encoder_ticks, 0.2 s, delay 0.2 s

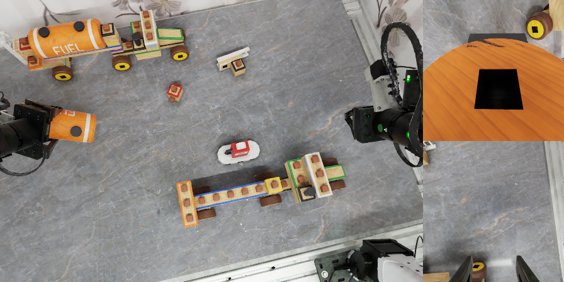R joints -11 72 55 -43 -3 -6, 309 -353 156, 50 -4 -87, -7 -100 0, 49. L joints 5 109 82 -38 17 -57, 454 306 110, 44 -24 -86, 74 -44 50, 70. Camera 162 7 759, 26 -6 -96, -22 -98 0
1925,2869,2678,1557,2010,1982,49,2110,3286,2978,1621,2244,1398,70

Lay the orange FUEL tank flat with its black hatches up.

1925,2869,2678,1557,2010,1982,50,2067,3299,3025,1499,2316,1191,29
